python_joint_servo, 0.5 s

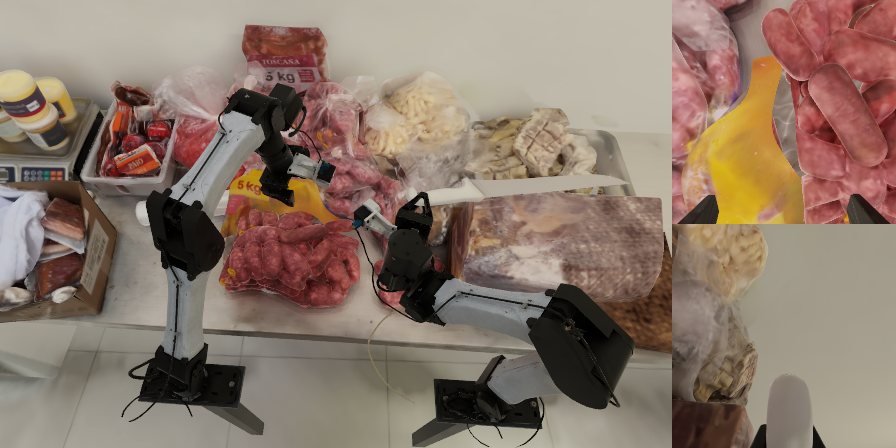R joints 52 82 37 45 70 -92, 328 -150 260, 95 -32 0, 1 3 100, 20. L joints -21 123 130 -90 12 84, 387 118 203, 4 -24 -97, -96 27 -11, 74. Camera -159 -8 914, 54 4 -84, 6 -100 0
right.servo_j([0.905, 1.423, 0.641, 0.789, 1.229, -1.612])
right.gripper.move(0.020)
left.servo_j([-0.373, 2.141, 2.269, -1.564, 0.214, 1.459])
left.gripper.move(0.074)

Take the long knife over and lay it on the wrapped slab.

right.servo_j([0.690, 1.380, 0.450, 0.928, 1.147, -1.659])
right.gripper.move(0.000)
left.servo_j([-0.332, 2.322, 2.372, -1.496, 0.189, 1.997])
left.gripper.move(0.075)
